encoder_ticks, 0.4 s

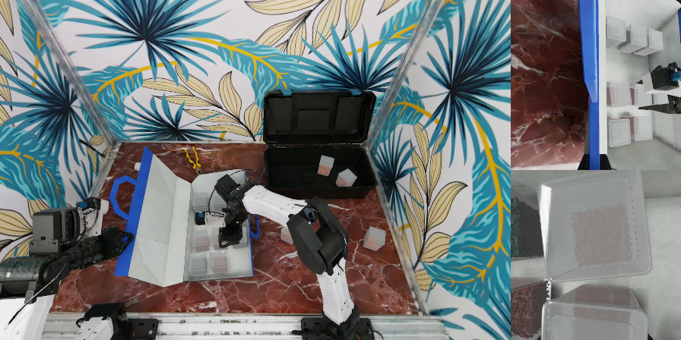R joints 43 116 86 -49 -23 -47, 260 33 58, -17 41 -90, 99 7 -15, 55. L joints 3 39 59 -70 22 -18, 177 248 245, 59 -34 -73, 7 -88 47, 5. Camera -111 -66 884, 62 -1 -78, 0 -100 1
2541,3365,3023,1491,1781,1512,55,2087,2491,2715,1249,2302,1840,5

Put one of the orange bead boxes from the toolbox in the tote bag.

2536,3346,3050,1445,1782,1515,63,2087,2491,2715,1249,2302,1840,0
